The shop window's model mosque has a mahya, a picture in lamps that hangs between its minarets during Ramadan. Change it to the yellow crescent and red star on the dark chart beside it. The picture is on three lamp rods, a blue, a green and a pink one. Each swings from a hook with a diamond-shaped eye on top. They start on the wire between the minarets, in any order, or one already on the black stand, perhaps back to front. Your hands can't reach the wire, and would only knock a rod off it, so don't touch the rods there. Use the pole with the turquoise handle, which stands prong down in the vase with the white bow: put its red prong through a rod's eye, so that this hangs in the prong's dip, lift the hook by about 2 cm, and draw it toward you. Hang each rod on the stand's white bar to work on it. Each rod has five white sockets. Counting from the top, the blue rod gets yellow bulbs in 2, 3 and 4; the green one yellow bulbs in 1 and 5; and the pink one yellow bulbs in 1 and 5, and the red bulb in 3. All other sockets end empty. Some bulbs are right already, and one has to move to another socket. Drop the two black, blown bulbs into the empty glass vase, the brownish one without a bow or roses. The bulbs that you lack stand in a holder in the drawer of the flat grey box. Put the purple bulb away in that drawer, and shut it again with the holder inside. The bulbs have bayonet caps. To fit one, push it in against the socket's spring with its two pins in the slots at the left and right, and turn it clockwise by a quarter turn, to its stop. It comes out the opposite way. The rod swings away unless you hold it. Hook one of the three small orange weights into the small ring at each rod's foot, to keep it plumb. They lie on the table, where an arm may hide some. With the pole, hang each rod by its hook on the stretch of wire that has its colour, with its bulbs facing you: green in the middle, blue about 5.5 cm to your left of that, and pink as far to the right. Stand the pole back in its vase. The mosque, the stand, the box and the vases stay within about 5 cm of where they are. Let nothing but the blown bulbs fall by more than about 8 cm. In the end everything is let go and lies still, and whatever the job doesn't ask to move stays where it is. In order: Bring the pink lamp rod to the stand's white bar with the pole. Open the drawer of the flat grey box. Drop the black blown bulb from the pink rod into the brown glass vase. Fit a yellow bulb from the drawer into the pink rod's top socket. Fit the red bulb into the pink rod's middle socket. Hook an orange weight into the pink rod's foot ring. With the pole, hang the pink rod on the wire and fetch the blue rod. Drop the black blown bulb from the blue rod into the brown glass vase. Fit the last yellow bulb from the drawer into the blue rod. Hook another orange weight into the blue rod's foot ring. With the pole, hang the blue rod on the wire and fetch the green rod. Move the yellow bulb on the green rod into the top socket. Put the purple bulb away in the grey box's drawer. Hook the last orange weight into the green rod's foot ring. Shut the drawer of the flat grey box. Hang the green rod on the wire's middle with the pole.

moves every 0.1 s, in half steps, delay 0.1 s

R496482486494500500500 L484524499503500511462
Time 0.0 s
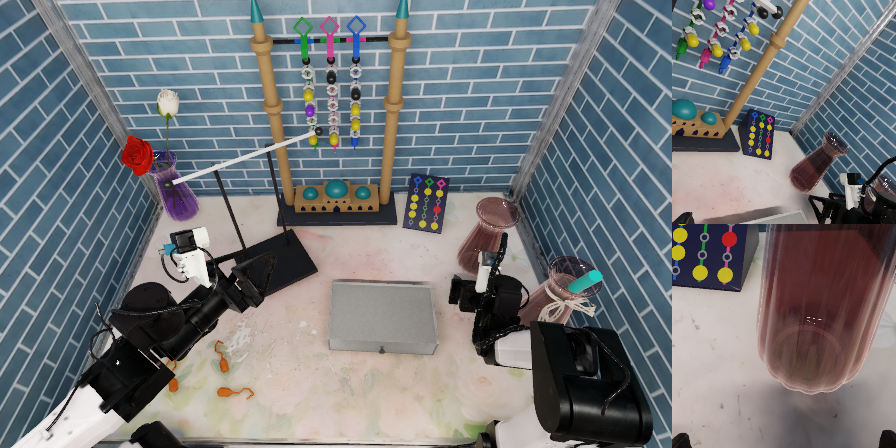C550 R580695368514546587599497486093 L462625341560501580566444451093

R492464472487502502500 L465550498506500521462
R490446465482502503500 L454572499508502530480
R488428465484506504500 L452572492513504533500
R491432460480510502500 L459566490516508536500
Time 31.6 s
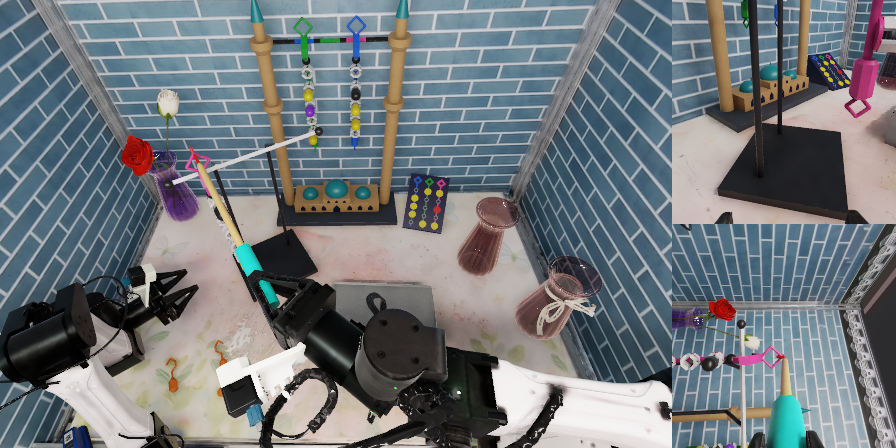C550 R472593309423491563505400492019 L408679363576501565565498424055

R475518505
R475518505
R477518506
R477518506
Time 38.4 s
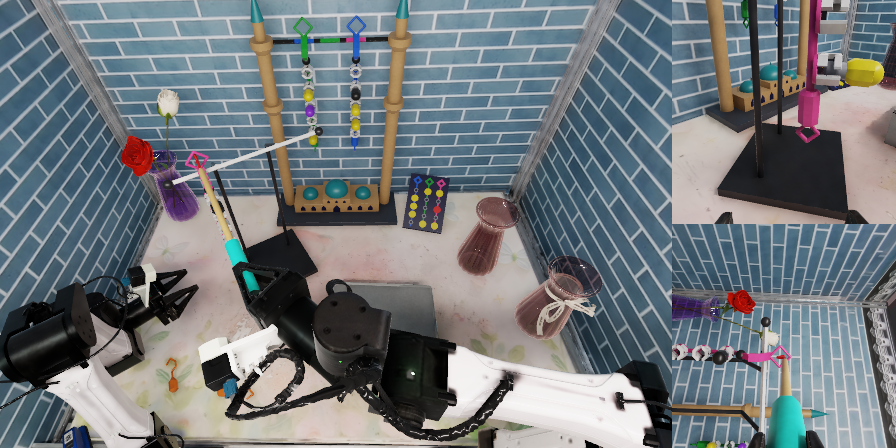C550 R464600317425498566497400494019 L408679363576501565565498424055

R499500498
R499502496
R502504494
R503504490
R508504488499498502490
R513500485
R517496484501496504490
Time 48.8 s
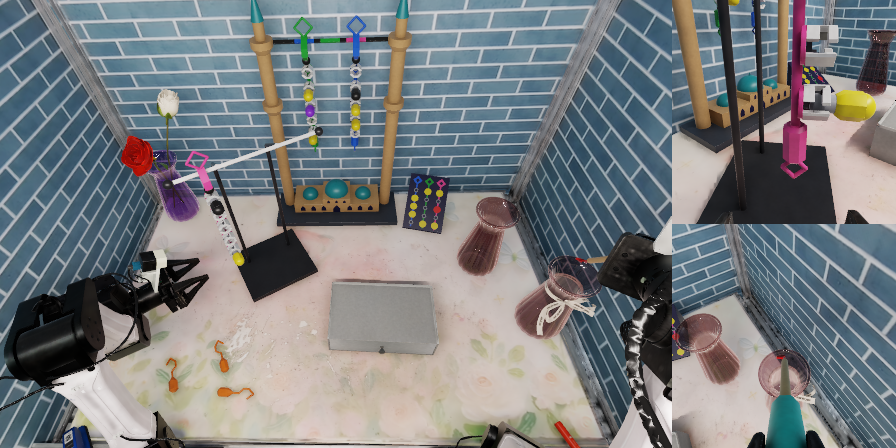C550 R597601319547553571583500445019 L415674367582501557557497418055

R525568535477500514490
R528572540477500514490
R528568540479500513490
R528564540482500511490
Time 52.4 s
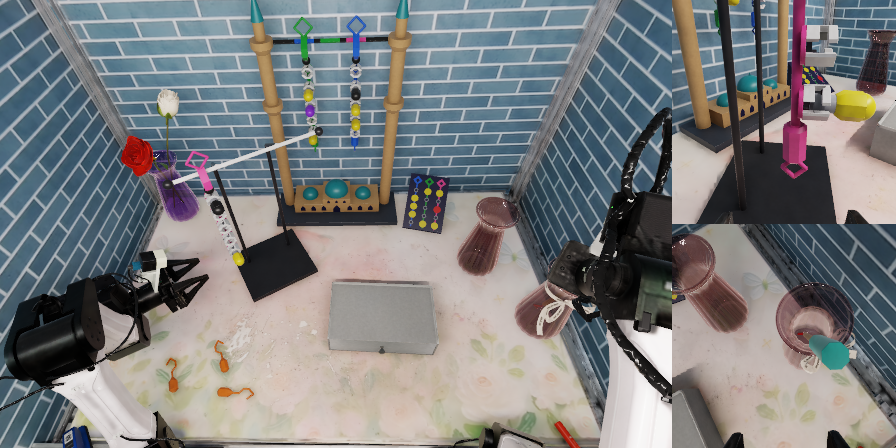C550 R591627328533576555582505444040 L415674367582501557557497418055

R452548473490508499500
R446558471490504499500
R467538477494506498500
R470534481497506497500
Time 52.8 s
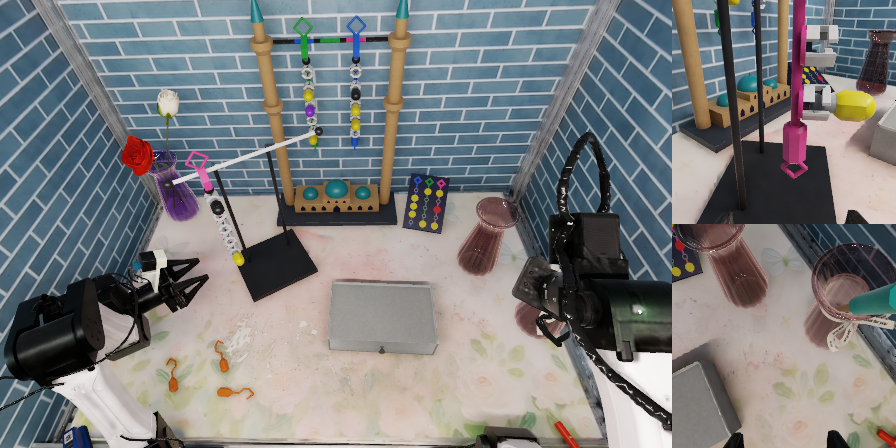C550 R579634326528578555585506448040 L415674367582501557557497418055

R462536486497504497500
R443546487495494496500
R461536490
R466534490497502495500
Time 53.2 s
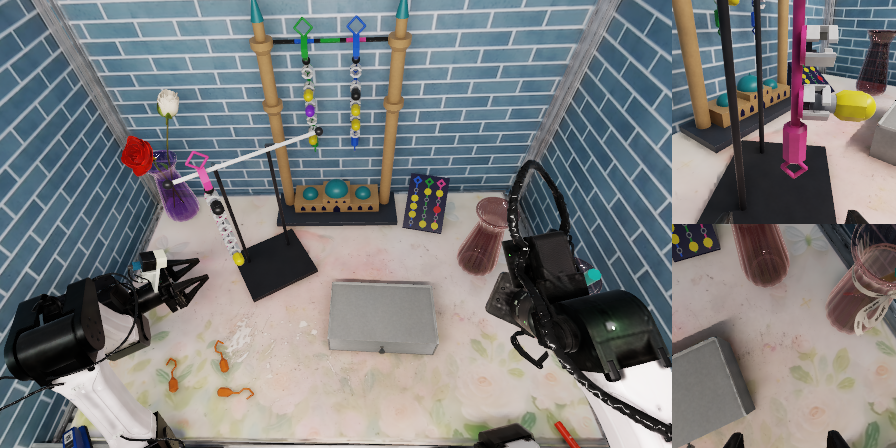C550 R569640324523579556588507453040 L415674367582501557557497418055

R460536488498500493500
R445542488498494493500
R464532489500498494500
R467532490500500494500
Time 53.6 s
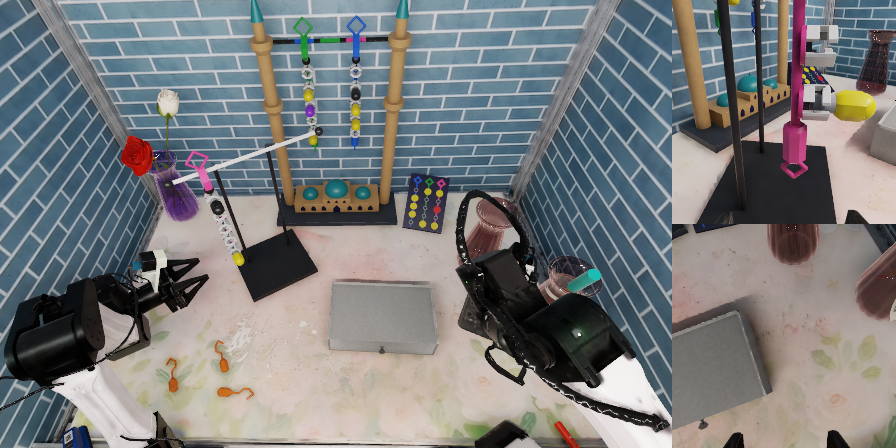C550 R558646322517580557592508461040 L415674367582501557557497418055

R461534492500498492500
R444540491500492492500
R457534497500496492500
R459534498500498492500
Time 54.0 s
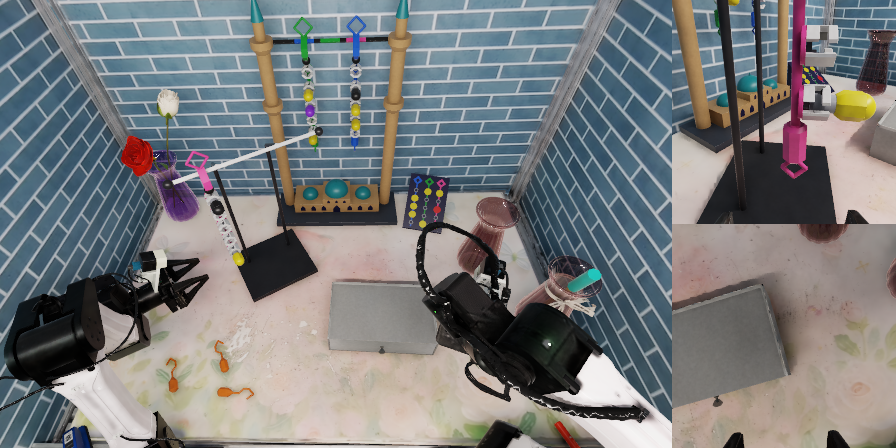C550 R549652319512581557594509468040 L415674367582501557557497418055

R452538498502498492500
R441544495501492490500
R457534497503494490500
R456532499505496491500
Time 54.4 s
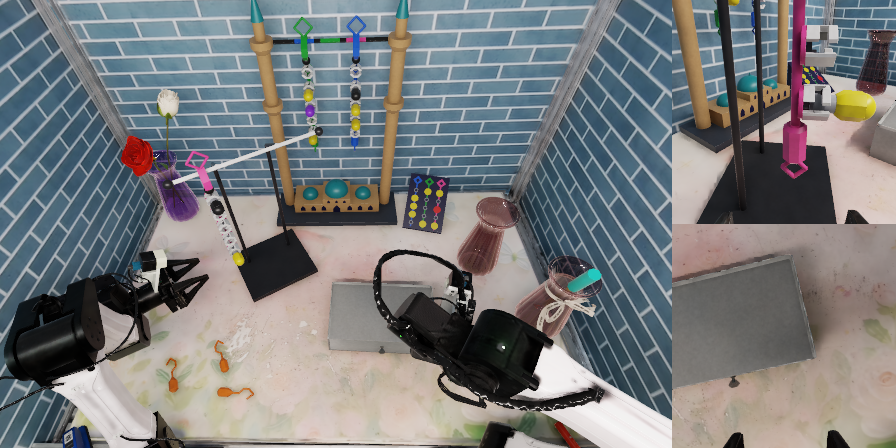C550 R538659317508583556596508474040 L415674367582501557557497418055

R453534496505494491500
R442544493503490490500
R457536497503492489500
R456536499505492491500
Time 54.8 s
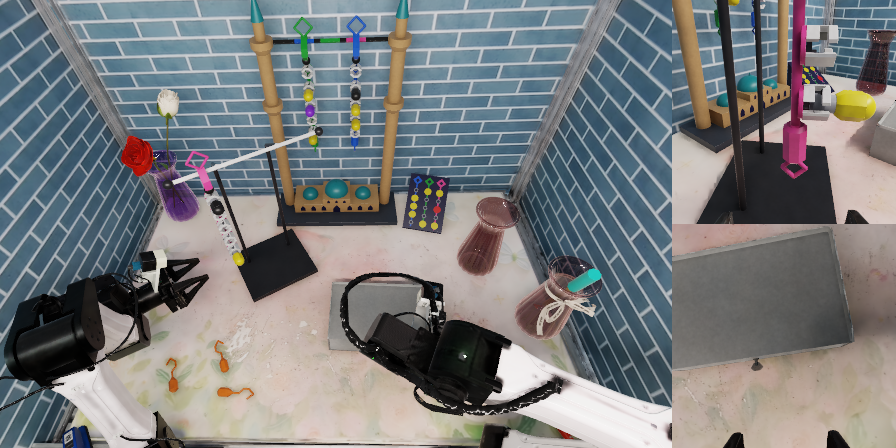C550 R529665315504583555598509480040 L415674367582501557557497418055

R451538498505490491500
R441548495503486489500
R459538498503488489500
R466546500505492491500
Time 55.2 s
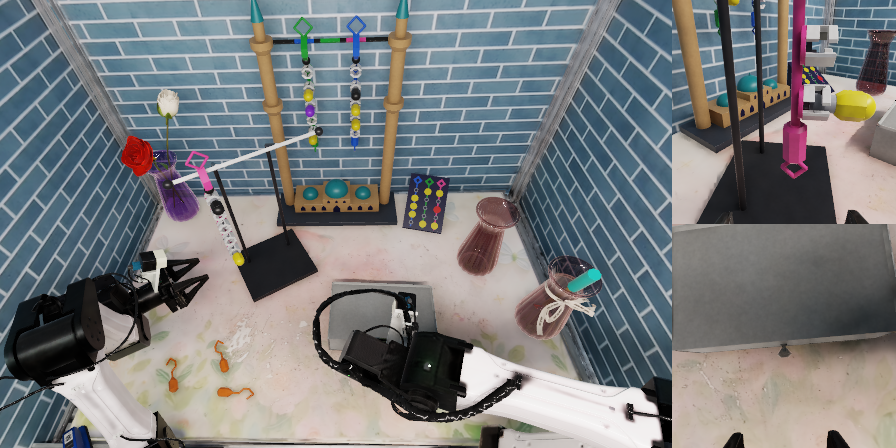C550 R519671314500584554599508486040 L415674367582501557557497418055

R471552500507492492500
R476554497505492489500
R490554499504496487500
R506544502504498487500
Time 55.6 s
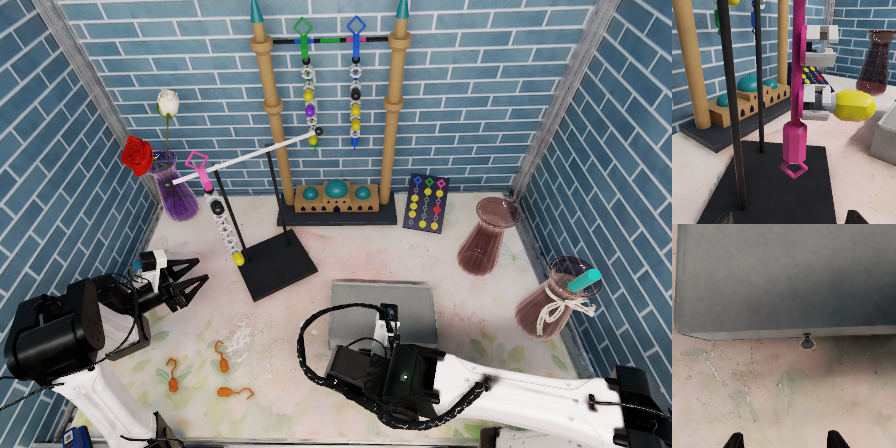C550 R513679313498584554599508491040 L415674367582501557557497418055

R515544500505500485500
R519540500503500484500
R517534499503498484500
R516524501505498485500
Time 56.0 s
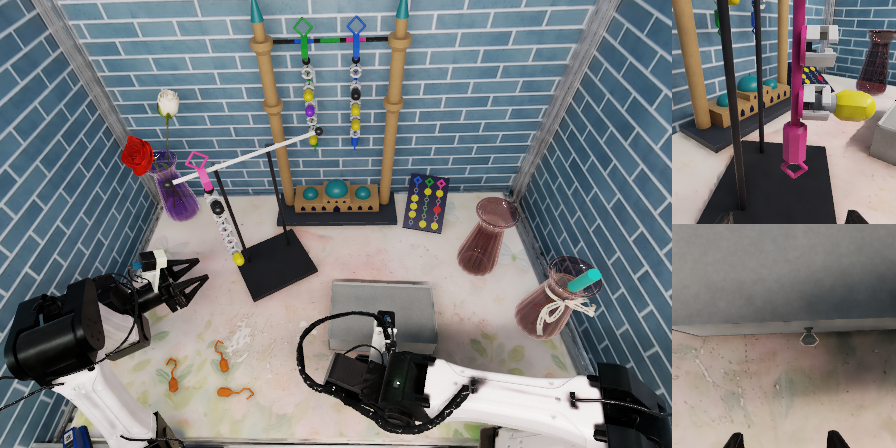C550 R514685312499584554599507491040 L415674367582501557557497418055

R518522501503498484500
R521524500503498482500
R523526499502498480500
R525526499502498480500
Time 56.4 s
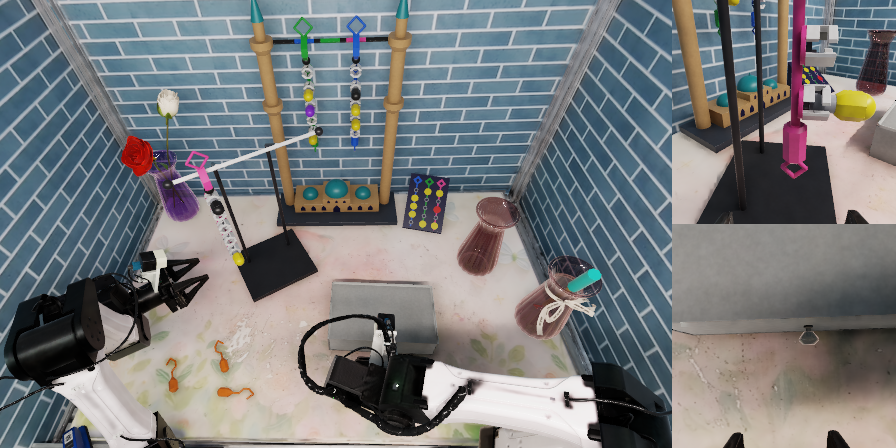C550 R514687312499584554599507491040 L415674367582501557557497418055

R523522499502498480500
R521516498503498482500
R521512500503500482500
R521510500503498484500
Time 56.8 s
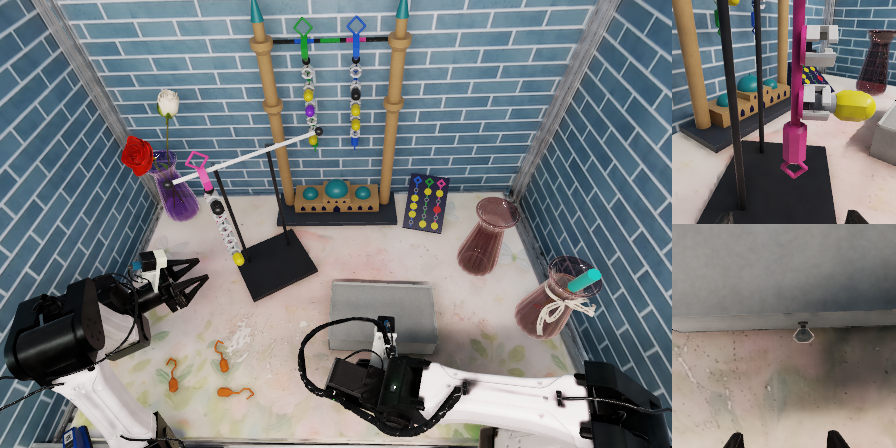C550 R515689312501585553599505491040 L415674367582501557557497418055

R521510500503498484500
R521508500503498484500
R521508500503498484500
R519506500503500484500
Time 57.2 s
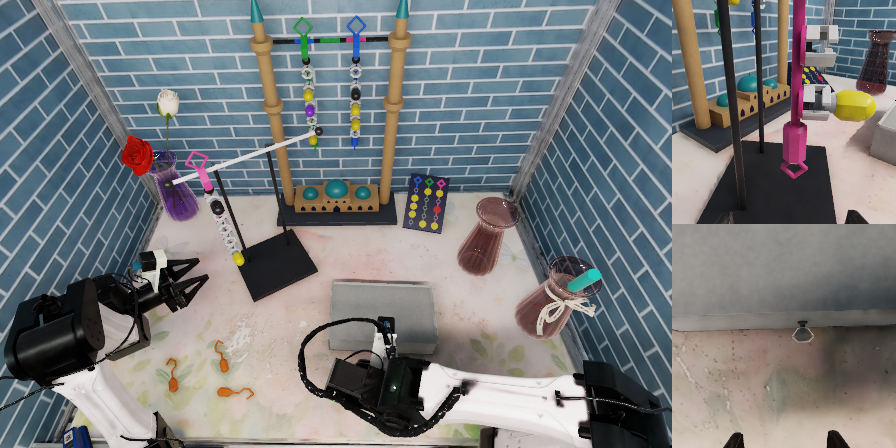C550 R515690312501585553599504491040 L415674367582501557557497418055

R516504501504500487500
R512500502503500490500
R508498502
R504498501
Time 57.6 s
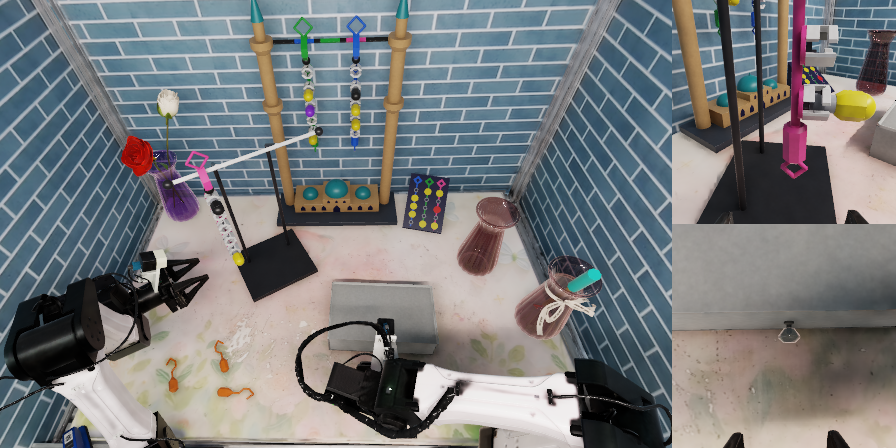C550 R517691312506584554600498491040 L415674367582501557557497418055

hold
hold
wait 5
R487512523503494505500
R473524546503490509500
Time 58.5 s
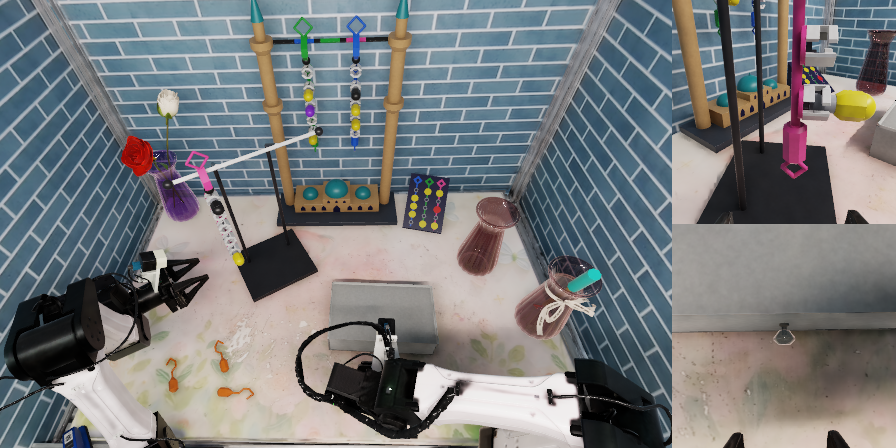C550 R517691312507583555600498492040 L415674367582501557557497418055

R482538559503492509500
R492544562502496507500
R493542550498496506500
R492540541498496506500
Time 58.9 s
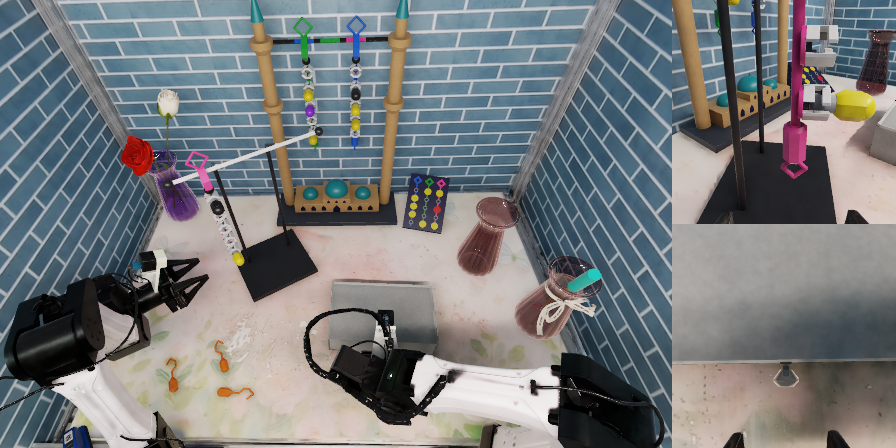C550 R518696320507582556600498491040 L415674367582501557557497418055

R488534532498496508500
R486532525498494508500
R490530518496496507500
R496532513494498505500
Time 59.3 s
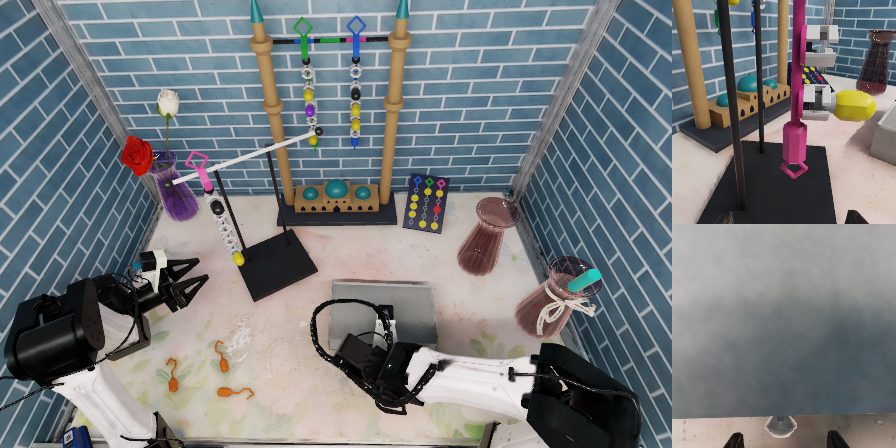C550 R519702325508582556600497491040 L415674367582501557557497418055

R496524507494498505500
R493516504496498505500
R489508501496498507494
R489508501496498507494
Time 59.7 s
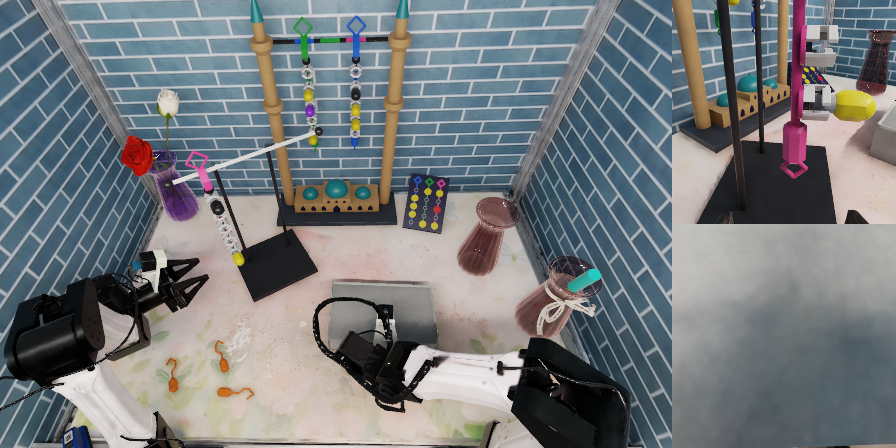C550 R520704327508583556600496491039 L415674367582501557557497418055

R492508500496498505488
R492508500496498505488
R494506500496498505488
R496504499497500503488
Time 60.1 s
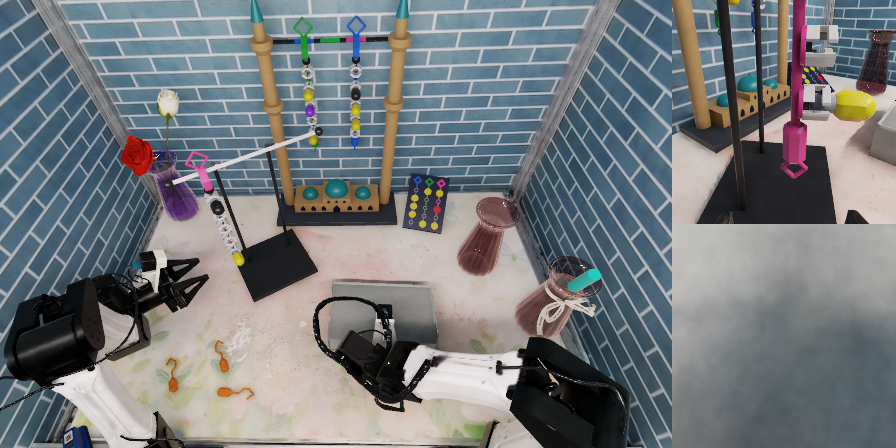C550 R519705327507583555600497492023 L415674367582501557557497418055

R498502499499500502488
R501502498500500500491
R501502498500500500494
R501502498500500500494
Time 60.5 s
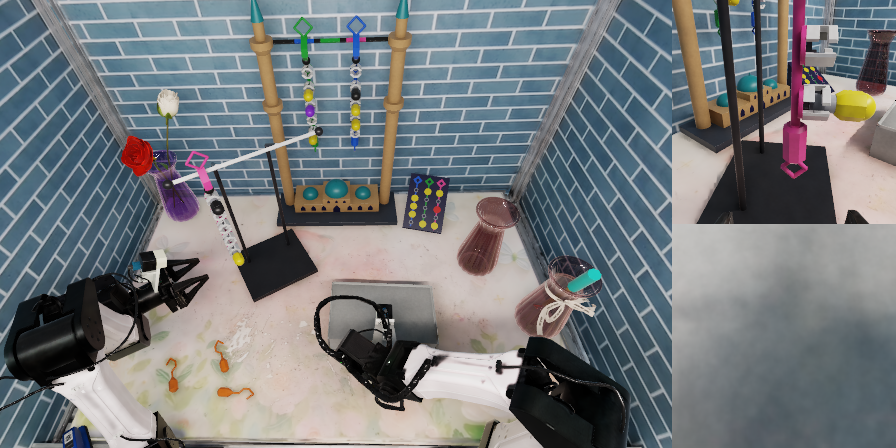C550 R519705327506584555600498492016 L415674367582501557557497418055

R504502480500504500504
R509502463500508500500
R511502449498510499500
R510502438498510499500
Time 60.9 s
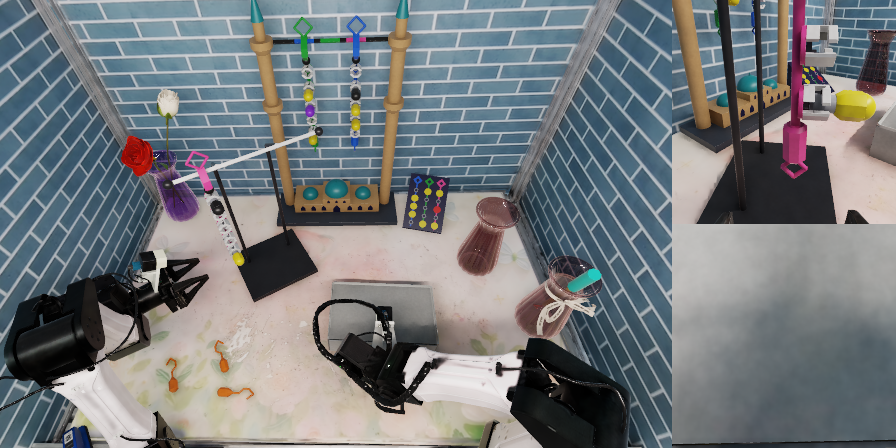C550 R519705325506583556600498492016 L415674367582501557557497418055

R510502438496510499500
R512502439498510501500
R512502441498508499500
R514502441498508501500
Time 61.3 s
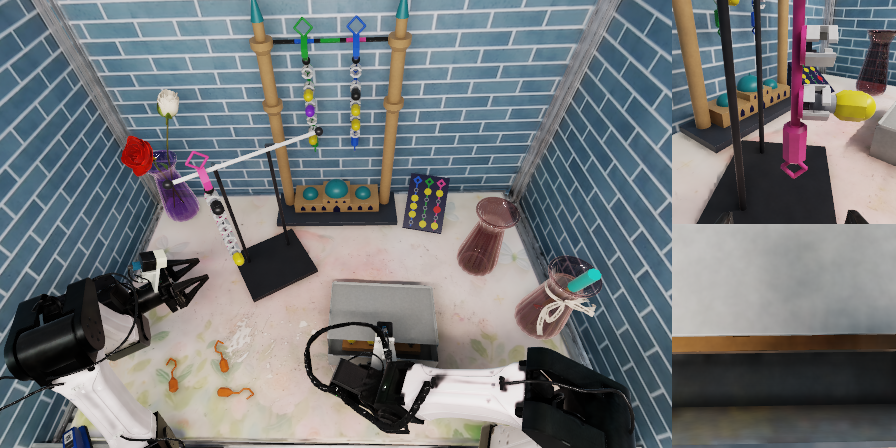C550 R518705316507583556600498491016 L415674367582501557557497418055

R514500441496510501500
R514500441496510501500
R512498441496510501500
R512498441496510501500
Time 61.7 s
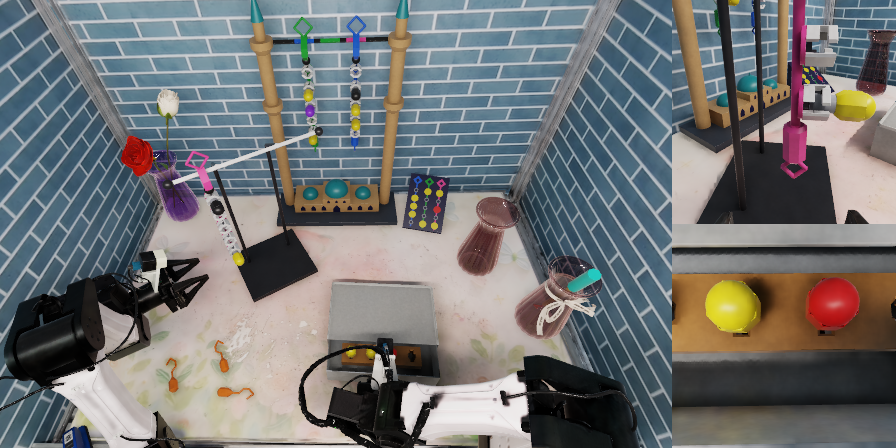C550 R517705308506583556600498492016 L415674367582501557557497418055

R504496445498506501500
R497496447498500499500
R497494463
R498494480
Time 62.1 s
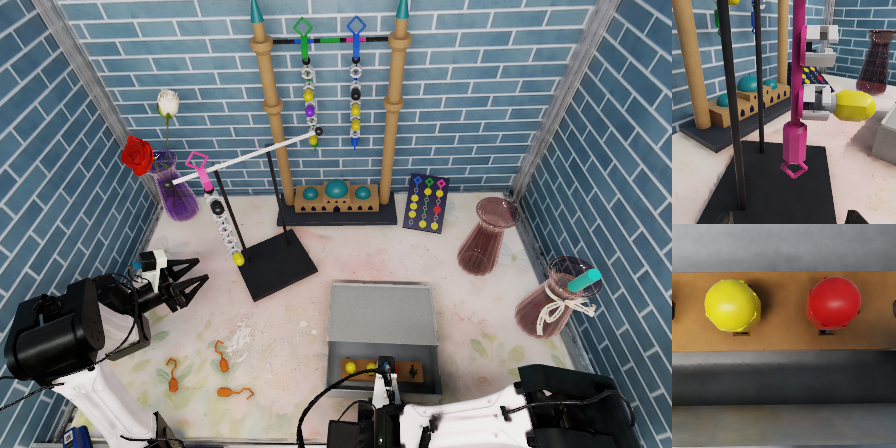C550 R517706300505583556600499493016 L415674367582501557557497418055

R498492493498504499529
R499492496498504499529
R499492498500502500518
R498490499
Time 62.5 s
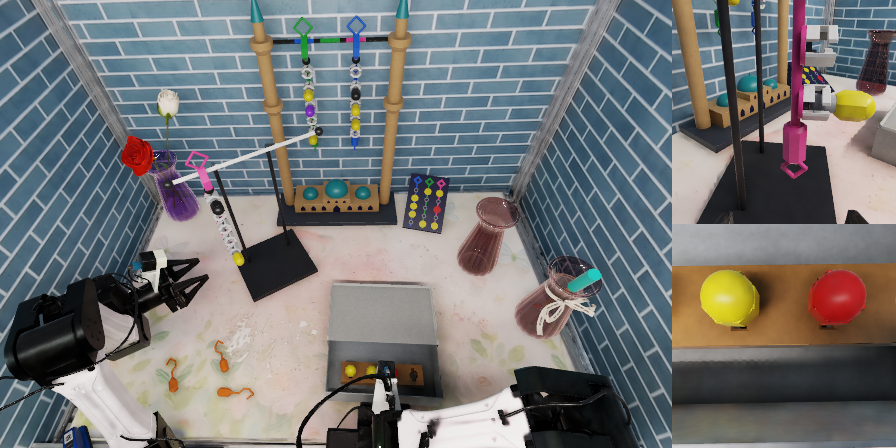C550 R517706298505584555600499492044 L415674367582501557557497418055

R500490500
R502492501
R520472496501500490500
R534448492501502482500
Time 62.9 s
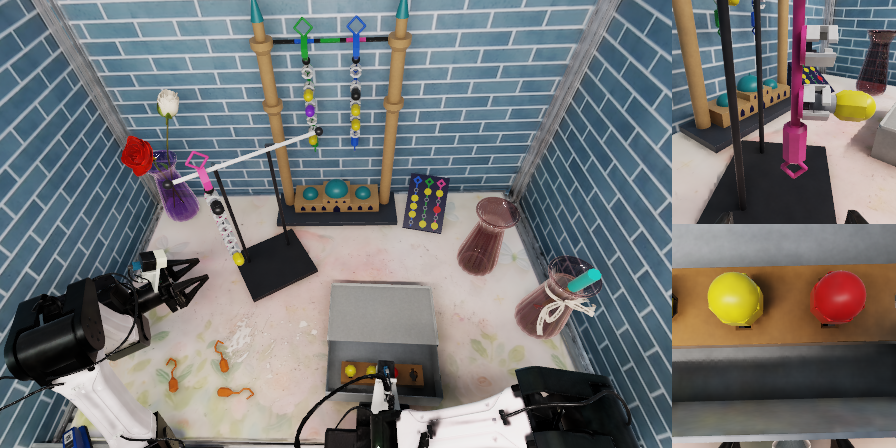C550 R517705298506584555600499492044 L415674367582501557557497418055

R532424491501498484500
R527412494500496485500
R518400503502498494500
R509392513501498498500
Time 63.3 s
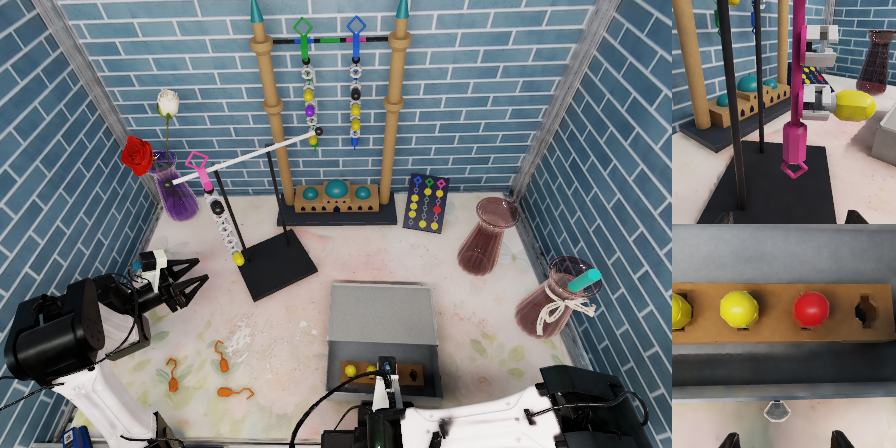C550 R518694296509583555600494492044 L415674367582501557557497418055

R501402517501500504500
R498418520502502507500
R508454515
R509478511
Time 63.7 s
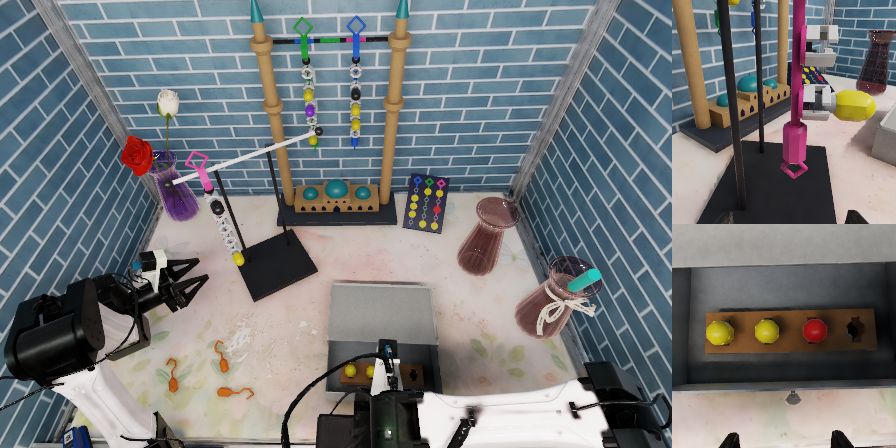C550 R515679298505584554600500491044 L415674367582501557557497418055

R510492507
R506492506
R504492507
R504492507
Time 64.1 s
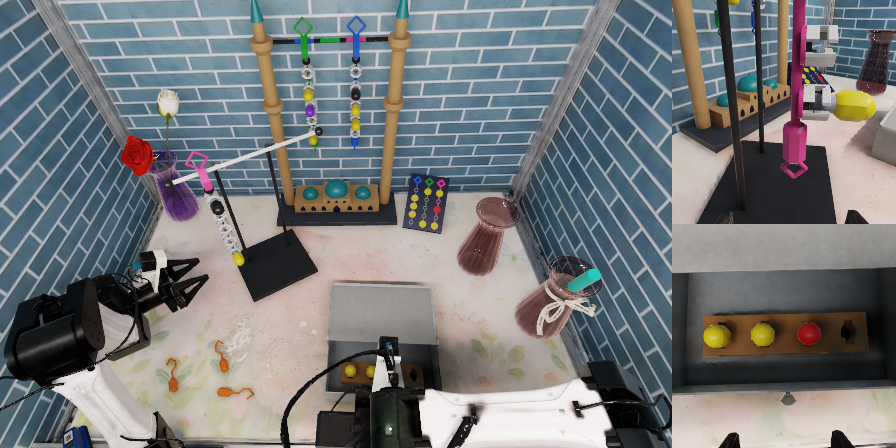C550 R516678298506584554600498491044 L415674367582501557557497418055

R502492507
R501494504
R499496504
hold
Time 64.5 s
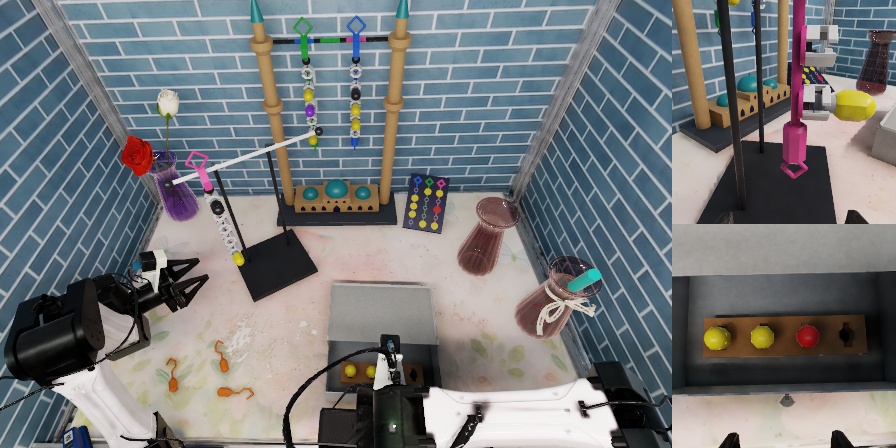C550 R516678299506584554600499492044 L415674367582501557557497418055

hold
R480482519508498509506 L514502508500504500500
R458468535514496517506 L528504519500508500500
R439454548520496525500 L537506528498510499500
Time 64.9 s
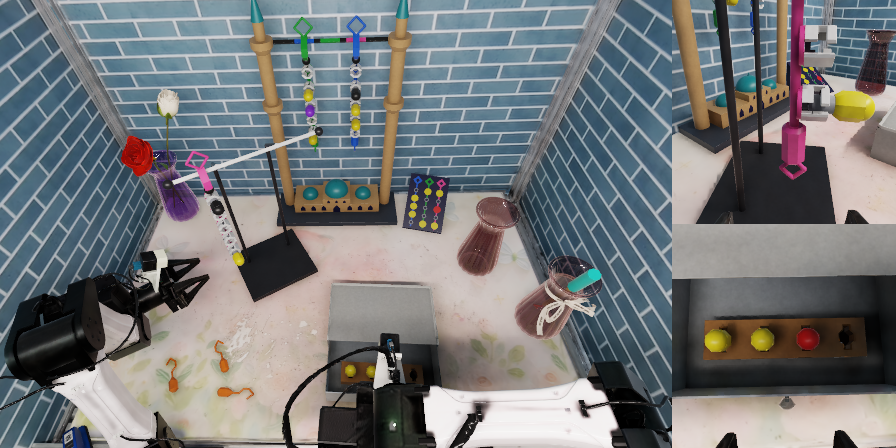C550 R516677300505583555600499492048 L417674368583500556556497417055

R444460541518496522500 L528510525498506499500
R441458543520494523500 L523512526496504499500
R437454548522494523500 L523512528
R429448556523494528500 L530510532498502499500
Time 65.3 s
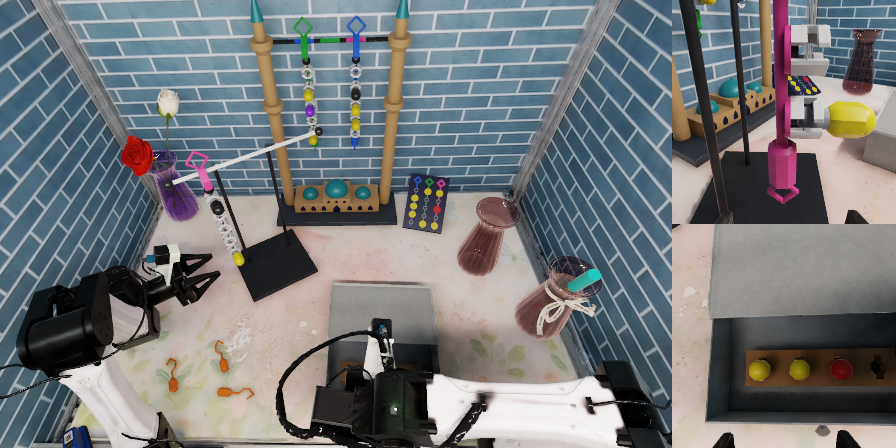C550 R509671306497578562599509494050 L423674370587500550550498413055

R439456544520496525500 L523510526
R435456543520494525500 L518510524498500499500
R430452546522494525500 L514510523
R423444554524494530500 L518508524
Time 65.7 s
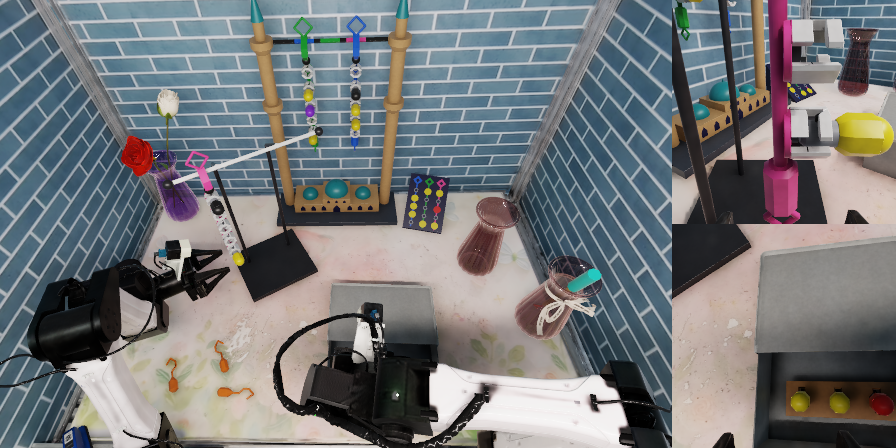C550 R502665313487572568598520497050 L427675373588500547547498412055

R432454546522496525500 L513508519
R430452546522494525500 L513508519
R425446548523494528500 L511508520
R418436557526494533500 L514508521
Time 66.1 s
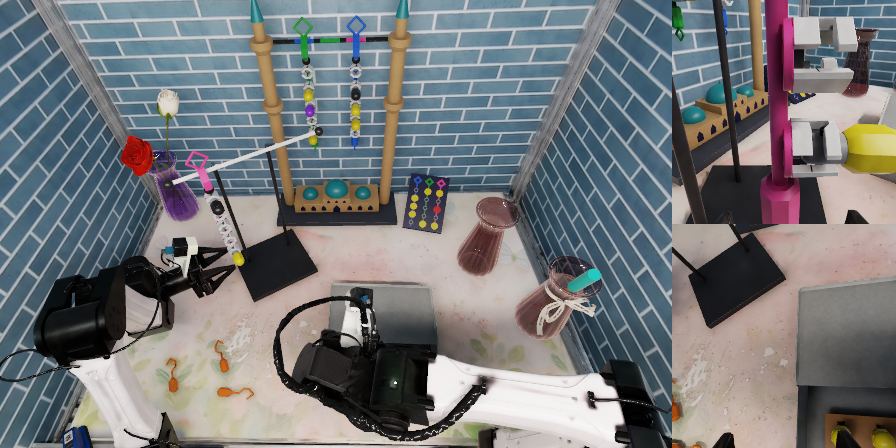C550 R495659320480564574596529501050 L431675375589500547547498412055

R428444545520496529500 L511508520
R426442544522496530500 L511506518499498502500
R423438548524494532500 L512506516
R418430557527494535500 L516506515499500502500
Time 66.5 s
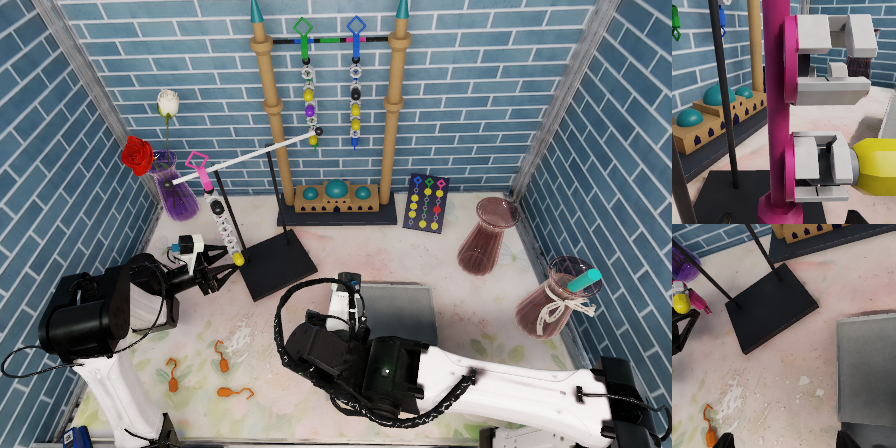C550 R487652326473554579592538506050 L433675377589500546546498411055

R432438546522494532500 L513506512
R428430543523494534500 L505506510
R424426544524492537500 L499508510
R415420552526492539500 L497506510
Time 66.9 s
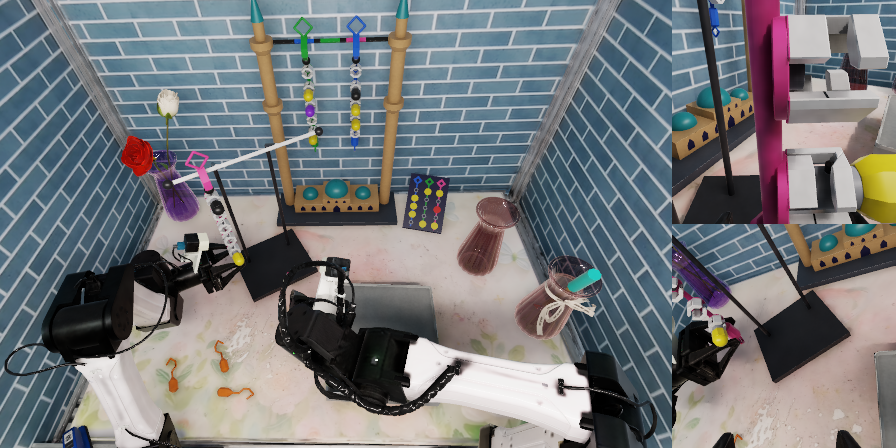C550 R480646334467543584588546510050 L436675377589501545545499411055

R429432541521492534500 L497506510
R428428539522490536500 L497506510498496499491
R425422540524488539500 L498506508500498500491
R416416548527486542500 L499506504500498500482
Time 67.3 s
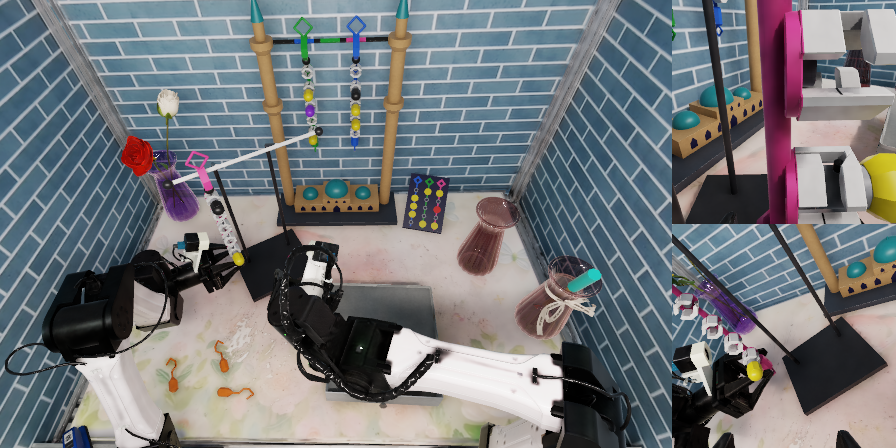C550 R473640341464532588583553515050 L436676378589501546546498411048

R429430535522486536500 L499500502500500500482
R427432534523486534500 L500498500502500501482
R423428539522486536500 L500496500502500501482
R420428543522488536500 L501498498502500501483
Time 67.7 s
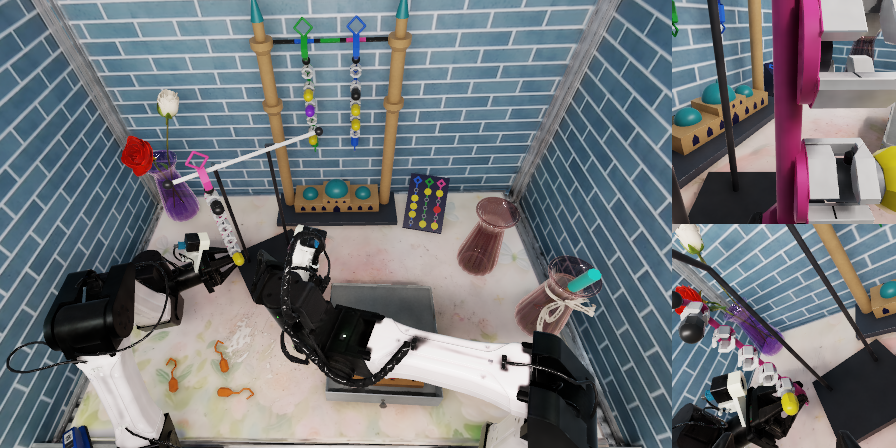C550 R465634348460520589577560521050 L435676378589501546546498411023

R420440545520488531500 L501498498500500500486
R420450536517488526500 L501498498500500500491
R424454531516488524500 L501498498500500500491
R444462519513488521500 L501498498500500500491
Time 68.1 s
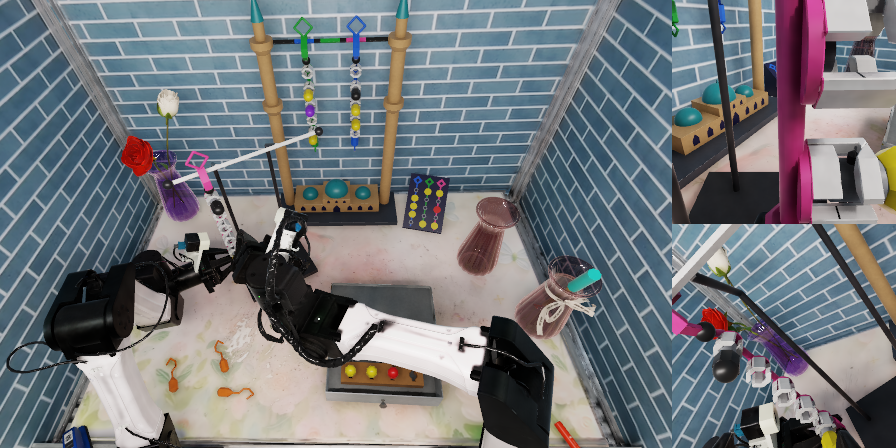C550 R455629356458511590572565525050 L435676378589501546546498411019

R451466510511488518500
R453466509509490517500
R450466508509490517500
R452474506510490516500
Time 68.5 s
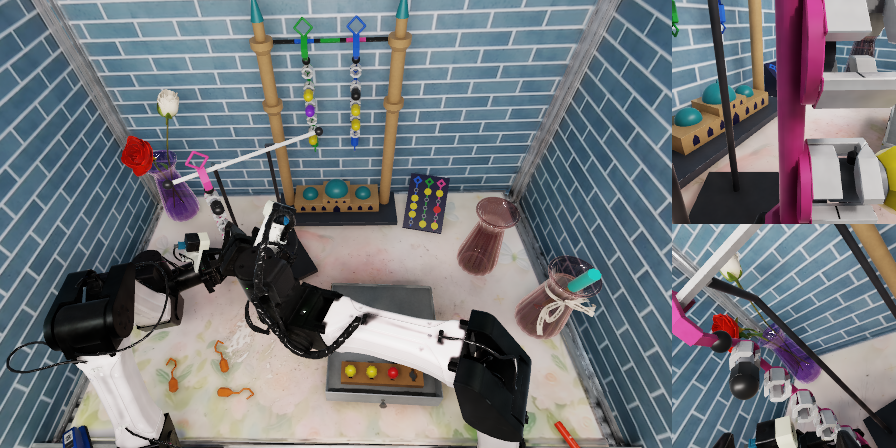C550 R451627359458508590570566527050 L435676378589501546546498411020

R457480504509490513500
R458478502509490513500
R458474502508490515500
R460474500508490515500
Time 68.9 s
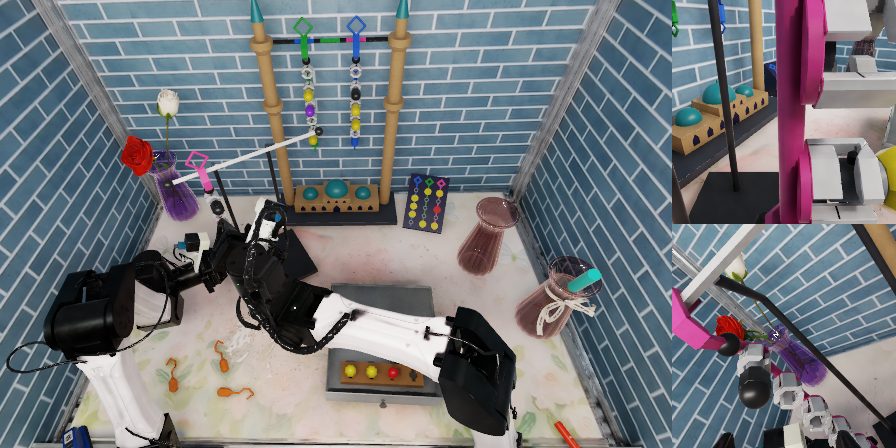C550 R447627360458507590570566528050 L435676378589501546546498411020

R463478497507490512500
R466482496507490512500
R470484495507490511500
R473486494505490510500
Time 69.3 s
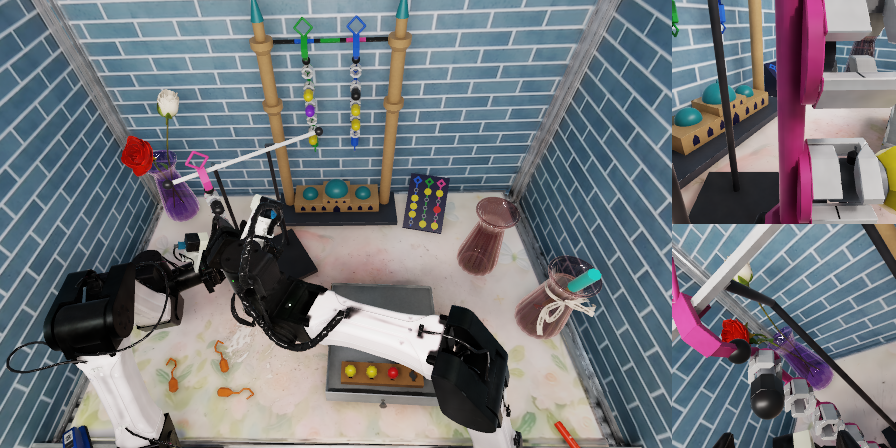C550 R445626361457506590569567528050 L435676378589501547547498412020

R475486494505490510500
R475484494505490510500
R475486494505490510500
R479486494505490510500
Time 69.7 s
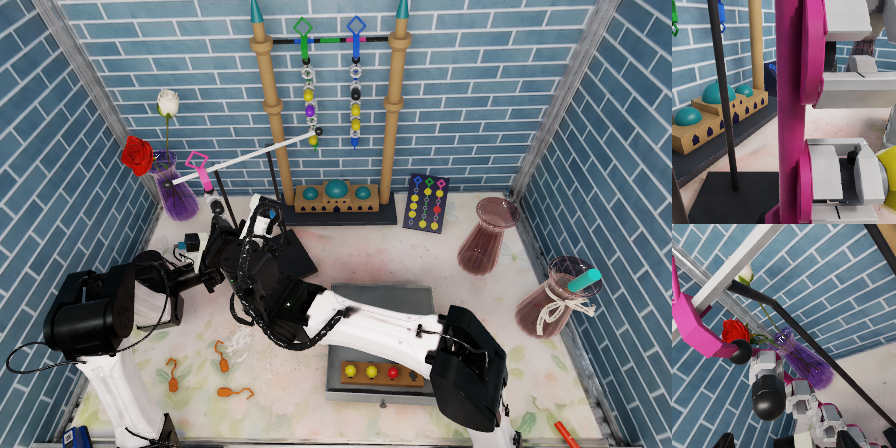C550 R445626361457505590568567528050 L435676378589501547547498412020

R485488495505492510500
R492486498504496507500
R497492497
hold
